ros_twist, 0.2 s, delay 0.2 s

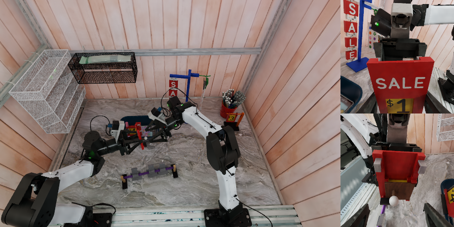R 313 32 225, -37 89 -25, 92 31 -26, 76. L 296 84 231, 33 -94 -2, -89 -32 32, 61. Camera -114 -51 893, 64 -2 -77, -3 -100 0

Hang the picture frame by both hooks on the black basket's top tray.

right_twist: {linear: {x: 0.014, y: -0.024, z: 0.006}, angular: {x: 0.03, y: -0.02, z: 0.00}}
right_gripper: {position: 0.077}
left_twist: {linear: {x: 0.001, y: 0.005, z: -0.007}, angular: {x: 0.00, y: 0.03, z: -0.01}}
left_gripper: {position: 0.055}
